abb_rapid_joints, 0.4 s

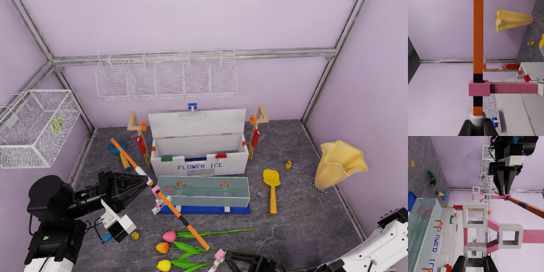R joints 114 34 22 10 57 -90, 46 -51 264, 56 83 -2, 0 3 100, 20. L joints 3 43 41 5 73 88, 206 149 351, 33 -94 1, 2 0 -100, 14. Camera -62 11 809, 67 -3 -74, -5 -100 -1
T_ROB_R: MoveAbsJ [113.5,34.1,21.5,10.3,57.4,-89.7], vmax, fine, tool0;
T_ROB_R: g_MoveTo 19.8;
T_ROB_L: MoveAbsJ [2.9,43.2,40.6,5.5,72.8,88.3], vmax, fine, tool0;
T_ROB_L: g_MoveTo 13.6;

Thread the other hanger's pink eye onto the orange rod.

T_ROB_R: MoveAbsJ [113.7,33.7,21.1,12.4,57.6,-89.5], vmax, fine, tool0;
T_ROB_R: g_MoveTo 0.0;
T_ROB_L: g_MoveTo 0.0;
